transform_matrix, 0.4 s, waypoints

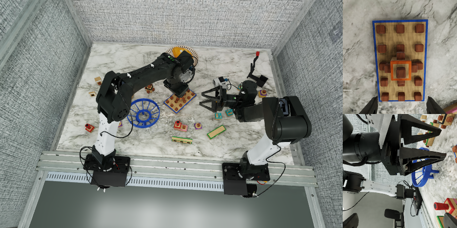R 274 -106 162, 5 100 -4, 11 -5 -99, 93. L 346 7 101, 18 -16 -97, -67 -74 0, 55. Camera -173 11 865, 46 3 -89, 6 -100 0
right matrix: 0.993 0.110 0.045 0.274 -0.040 -0.045 0.998 -0.106 0.112 -0.993 -0.040 0.162; gripper: 0.093
left matrix: 0.721 -0.669 0.178 0.346 -0.651 -0.743 -0.156 0.007 0.237 -0.003 -0.972 0.101; gripper: 0.055

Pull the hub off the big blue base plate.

right matrix: 0.992 0.115 0.045 0.274 -0.040 -0.045 0.998 -0.106 0.117 -0.992 -0.040 0.163
left matrix: 0.731 -0.654 0.194 0.362 -0.632 -0.757 -0.169 -0.006 0.257 0.001 -0.966 0.053; gripper: 0.048
